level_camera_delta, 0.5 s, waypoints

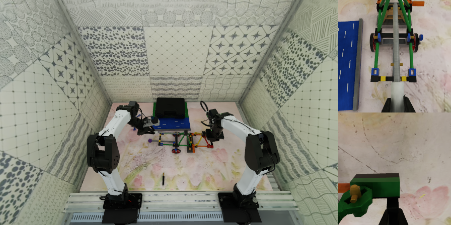R 272 797 426, 0 100 2, 100 0 -5, 10. L -105 707 437, 67 74 -3, -3 -1 -100, 15. Camera 877, -1 77 64, 100 1 0

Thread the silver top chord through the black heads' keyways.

R500500500500500500490 L506495506501500494485
